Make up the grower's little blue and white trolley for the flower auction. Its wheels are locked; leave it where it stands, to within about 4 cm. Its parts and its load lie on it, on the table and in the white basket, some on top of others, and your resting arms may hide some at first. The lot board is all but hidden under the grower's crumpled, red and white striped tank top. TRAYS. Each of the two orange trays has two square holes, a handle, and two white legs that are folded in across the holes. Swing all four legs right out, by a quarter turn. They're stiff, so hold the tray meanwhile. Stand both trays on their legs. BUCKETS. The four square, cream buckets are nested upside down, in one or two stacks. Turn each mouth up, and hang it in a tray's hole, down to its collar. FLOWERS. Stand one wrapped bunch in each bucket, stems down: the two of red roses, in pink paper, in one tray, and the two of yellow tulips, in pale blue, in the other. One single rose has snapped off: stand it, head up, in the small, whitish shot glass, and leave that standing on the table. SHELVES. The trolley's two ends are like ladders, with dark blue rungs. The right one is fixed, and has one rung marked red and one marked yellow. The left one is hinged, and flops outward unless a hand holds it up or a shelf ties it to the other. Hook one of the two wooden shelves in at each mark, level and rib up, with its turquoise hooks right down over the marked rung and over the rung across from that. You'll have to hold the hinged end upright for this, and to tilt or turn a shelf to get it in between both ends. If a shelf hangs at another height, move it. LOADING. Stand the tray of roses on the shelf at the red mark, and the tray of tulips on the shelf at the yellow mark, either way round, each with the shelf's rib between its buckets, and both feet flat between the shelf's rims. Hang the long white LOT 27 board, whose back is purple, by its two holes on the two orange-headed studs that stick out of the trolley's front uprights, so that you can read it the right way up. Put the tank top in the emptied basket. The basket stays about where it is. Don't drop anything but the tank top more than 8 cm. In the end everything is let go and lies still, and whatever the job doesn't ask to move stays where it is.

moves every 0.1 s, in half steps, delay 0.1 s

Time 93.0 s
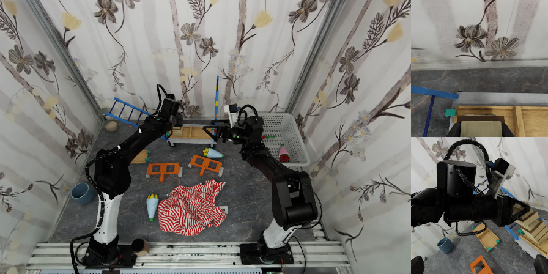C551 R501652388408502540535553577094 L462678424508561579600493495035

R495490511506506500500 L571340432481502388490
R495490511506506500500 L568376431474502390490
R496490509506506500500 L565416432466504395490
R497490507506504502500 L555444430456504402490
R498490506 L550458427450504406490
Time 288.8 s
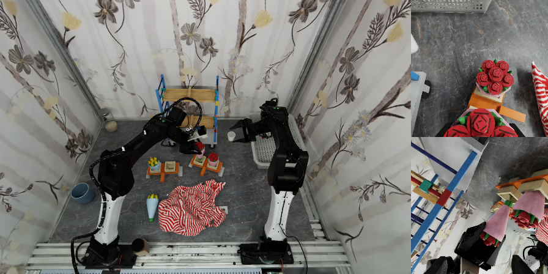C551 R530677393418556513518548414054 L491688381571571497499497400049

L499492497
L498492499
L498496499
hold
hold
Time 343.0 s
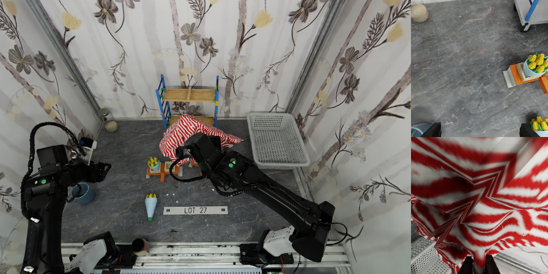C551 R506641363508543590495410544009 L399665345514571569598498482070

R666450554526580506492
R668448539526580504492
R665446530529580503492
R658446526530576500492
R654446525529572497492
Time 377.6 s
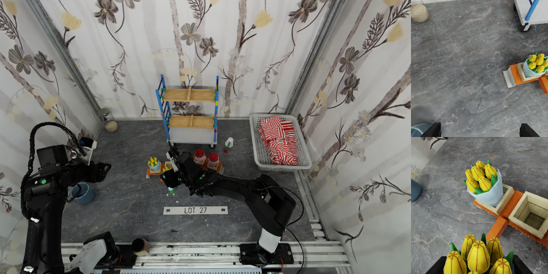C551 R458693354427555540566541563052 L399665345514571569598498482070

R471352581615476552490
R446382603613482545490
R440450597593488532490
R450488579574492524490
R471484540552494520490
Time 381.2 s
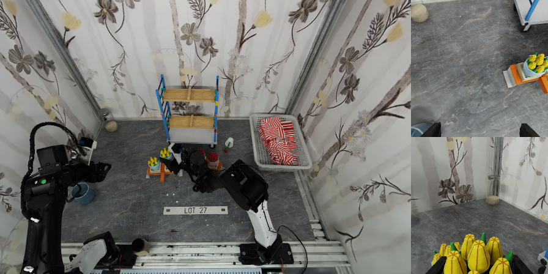C551 R451687376413502550550501587052 L399665345514571569598498482070

R499528497
R501536498505500504490
R503538499505500504490
R503542499505500504490
R503542497505500504490
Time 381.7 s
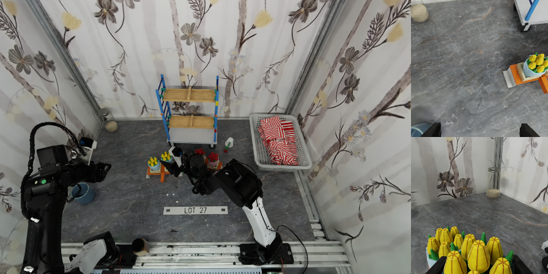C551 R451695376413504550550501587052 L399665345514571569598498482070

R504534495505500504490
R504526495
R504510495
R504500495503500503490
R504500495
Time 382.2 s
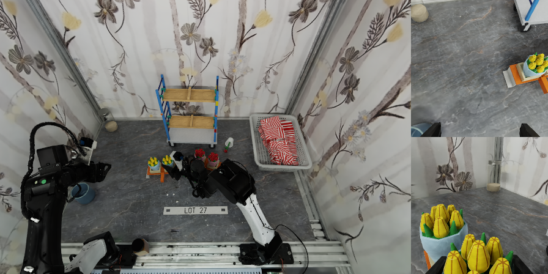C551 R451702376413504550550501587052 L399665345514571569598498482070

R504500495
R503500497
R503500497
R504500495
R504500495
R503500497
hold
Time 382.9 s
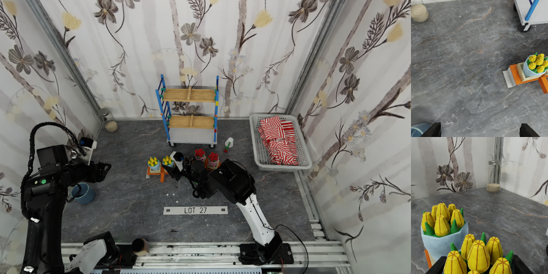C551 R451702376413503550550501587052 L399665345514571569598498482070

hold
hold
hold
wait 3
R502496496502500501514
R504494495504500502514
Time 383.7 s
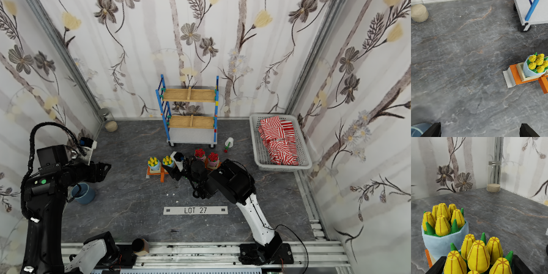C551 R452702376413503550550501587053 L399665345514571569598498482070

R524492484503498503511
R543490475
R569492464496500498500
R585478462494502498500
R579450466480510496495
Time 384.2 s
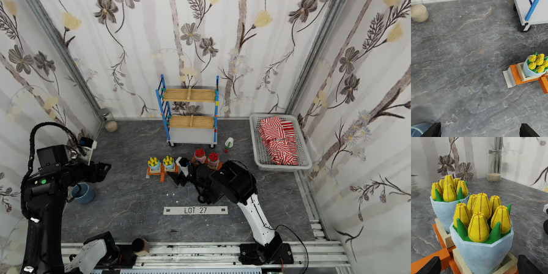C551 R460708370414509550550503586064 L399665345514571569598498482070

R567438469466518493495
R556434465453526489500
R558450459441534486500
R570484440432540481500
R588516428426544474500
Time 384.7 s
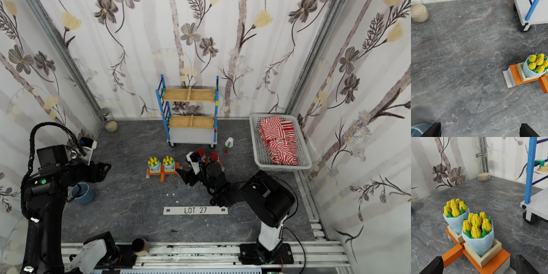C551 R473690363420517557560518578060 L399665345514571569598498482070

R608544428427550472500
R619556432431556469500
R601590460432568465500
R582614486434578462500
R566628508445590455500
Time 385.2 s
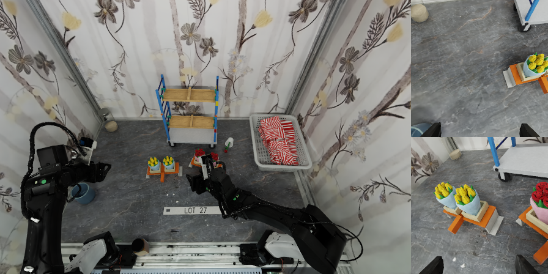C551 R487689350441546566580536548060 L399665345514571569598498482070

R564612518460600451500
R563580515487602449500
R569554511506600444500
R559522505534588445500
R551498502552576443500
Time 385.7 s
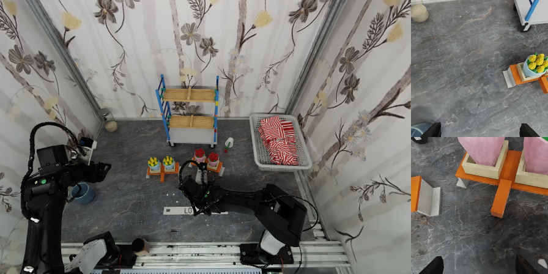C551 R491710351494569572599515493060 L399665345514571569598498482070

R523478497565556453500
R499464497573540461500
R498466514561524473500
R504474532546514482500
R526480541528508484500
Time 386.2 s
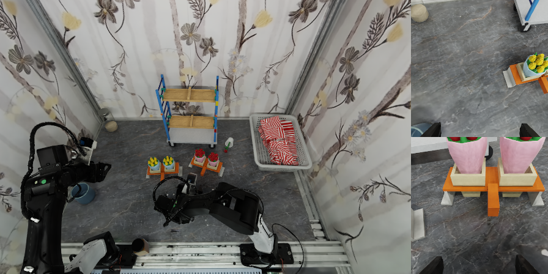C551 R486713350525544586595505470060 L399665345514571569598498482070

R535488547518506484500
R539496531508504475500
R535494515503504473500
R524490504502502475500
R524490499504502476500
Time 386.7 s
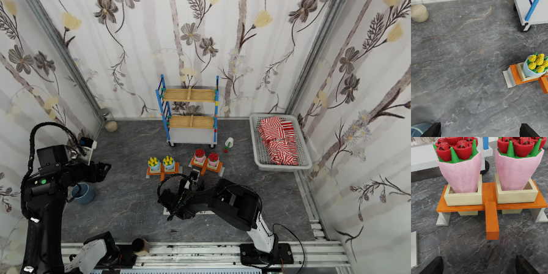C551 R489713357528538588594508467060 L399665345514571569598498482070

R522490498504502476500
R522490498503502477500
R523490497503502477500
R523490497503502477500
R520492498502502479500
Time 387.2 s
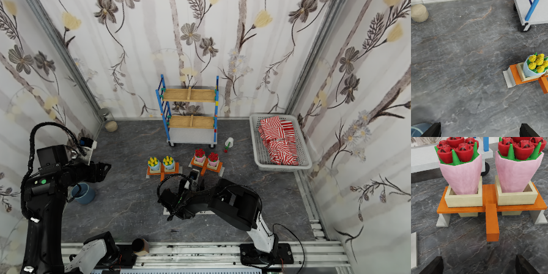C551 R489712357529536589594507467060 L399665345514571569598498482070

R517496496501502483500
R512500496498500488500
R505502498499500493500
hold
hold
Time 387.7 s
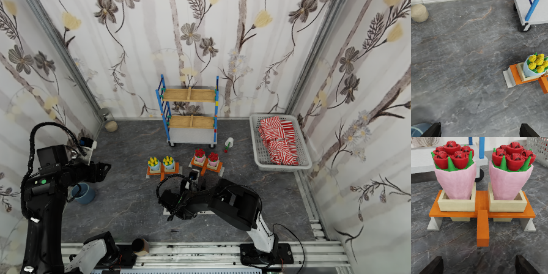C551 R492711357532533589594499466060 L399665345514571569598498482070

hold
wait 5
R495498511501500507500
R494498519502500510500
R501500533504500510500
R510502543502500510500
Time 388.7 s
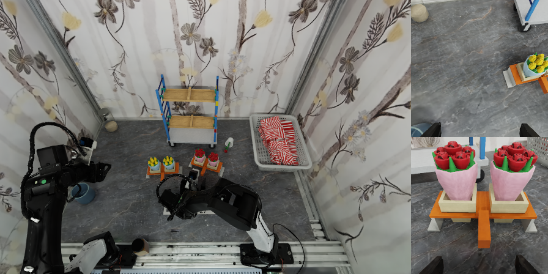C551 R491711358532532589594500466060 L399665345514571569598498482070

R517508544
R513506542
R504508538498494506500
R500510537498494506500
R499514534498494506500
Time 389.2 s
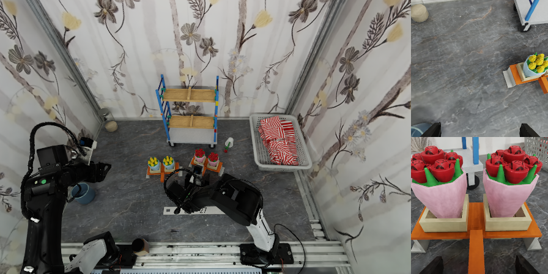C551 R496713365534531589593501464060 L399665345514571569598498482070

R500522530497494503500
R500528520495494502500
R498526514495494502500
R496518509494494504500
R496514505494494504500
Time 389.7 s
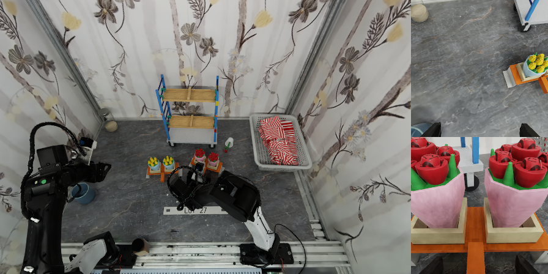C551 R498715370535531589593499464060 L399665345514571569598498482070

R497510503496496505500
R495510502496496505500
R495510502496496505500
R495510502496496505500
R495508502496496505500
R496508500496496505500
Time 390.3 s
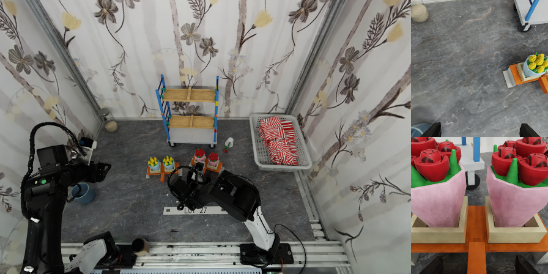C551 R498716370534532588593499464060 L399665345514571569598498482070

R497506501
hold
hold
hold
hold
